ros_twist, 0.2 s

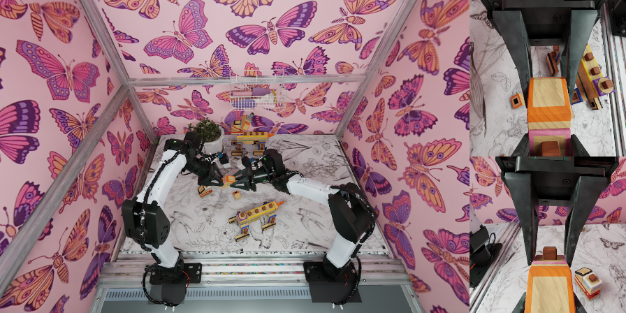R 293 76 218, -12 98 -17, 99 10 -11, 31. L 291 121 232, -7 -69 -72, -99 -4 14, 31. Camera -121 59 908, 62 1 -79, -1 -100 -2

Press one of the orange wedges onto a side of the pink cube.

right_twist: {linear: {x: 0.000, y: -0.001, z: -0.002}, angular: {x: -0.03, y: 0.03, z: 0.05}}
right_gripper: {position: 0.050}
left_twist: {linear: {x: 0.001, y: 0.000, z: 0.000}, angular: {x: 0.01, y: -0.02, z: -0.01}}
left_gripper: {position: 0.000}
